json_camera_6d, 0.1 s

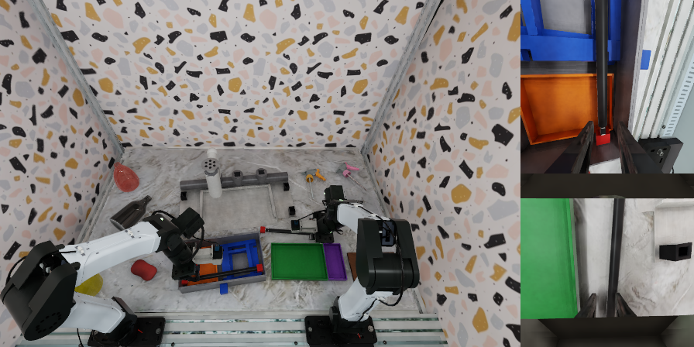R 186 220 929, -30 48 83, 0 -87 50, 27. L -199 310 792, 24 74 63, 17 61 -78, 30. Camera 873, 1 -64 -77
{"right": {"position": [0.186, 0.220, 0.929], "rotation": [-0.954, -0.148, -0.262, -0.002, -0.867, 0.498], "gripper": 0.027}, "left": {"position": [-0.199, 0.310, 0.792], "rotation": [0.956, -0.293, -0.025, 0.167, 0.608, -0.776], "gripper": 0.030}}

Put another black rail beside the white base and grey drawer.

{"right": {"position": [0.187, 0.183, 0.907], "rotation": [-0.957, -0.127, -0.261, -0.004, -0.893, 0.450], "gripper": 0.028}, "left": {"position": [-0.184, 0.322, 0.815], "rotation": [0.947, -0.319, -0.046, 0.176, 0.631, -0.756], "gripper": 0.030}}
